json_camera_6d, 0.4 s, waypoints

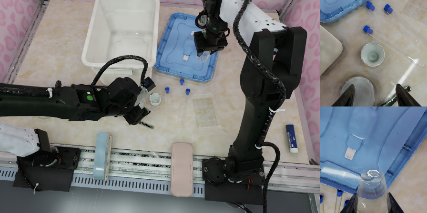R 166 -201 763, -2 30 95, 99 -15 7, 44. L -62 -3 709, 48 -2 88, 61 73 -31, 62. Camera 704, 0 -41 -91
{"right": {"position": [0.166, -0.201, 0.763], "rotation": [-0.164, -0.943, 0.289, 0.986, -0.150, 0.070], "gripper": 0.044}, "left": {"position": [-0.062, -0.003, 0.709], "rotation": [0.638, -0.682, -0.359, 0.605, 0.731, -0.315], "gripper": 0.062}}

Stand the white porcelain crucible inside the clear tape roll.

{"right": {"position": [0.162, -0.213, 0.759], "rotation": [-0.170, -0.952, 0.256, 0.985, -0.159, 0.066], "gripper": 0.000}, "left": {"position": [-0.053, -0.010, 0.703], "rotation": [0.630, -0.674, -0.387, 0.590, 0.739, -0.325], "gripper": 0.061}}
